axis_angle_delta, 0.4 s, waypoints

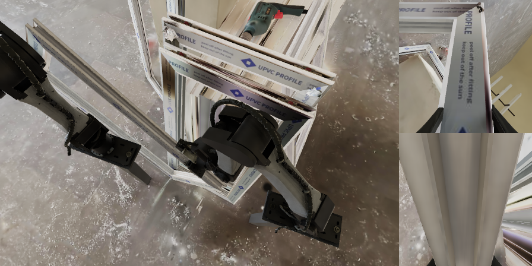R 86 69 445, 5 64 -77, 98 -16 -7, 34. L 183 636 683, 64 37 -67, 18 77 61, 51. Camera -110 -45 1285, 35 13 -93, 34 -94 0

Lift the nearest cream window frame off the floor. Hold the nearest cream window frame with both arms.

right position: 0.9 6.3 2.3; rotation: 0.99 -0.11 -0.11 7.6; gripper: 0.0
left position: 2.2 3.5 3.6; rotation: -0.28 -0.96 0.01 8.1; gripper: 0.8
